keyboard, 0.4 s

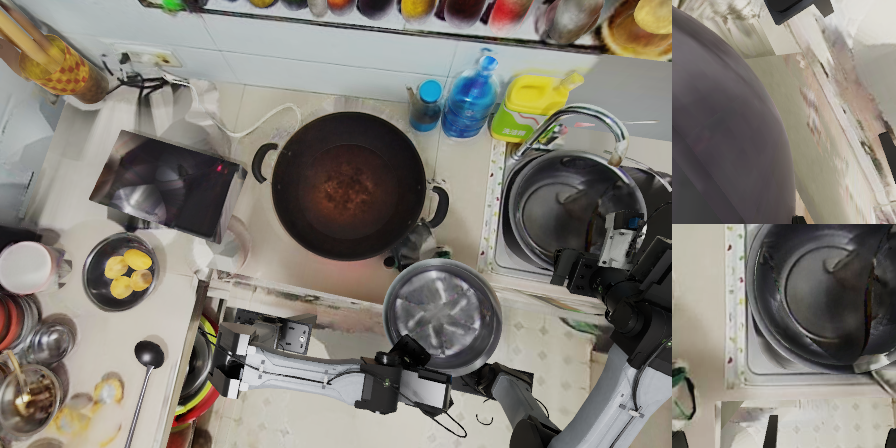R 380 728 73, 11 87 48, 98 -1 -20, 92. L 77 881 -109, 28 95 13, -62 29 -73, 11. Camera 1042, -9 98 20, 100 10 0

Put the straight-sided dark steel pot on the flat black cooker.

L> a20 r45 w1 i2 q3 l3 x11
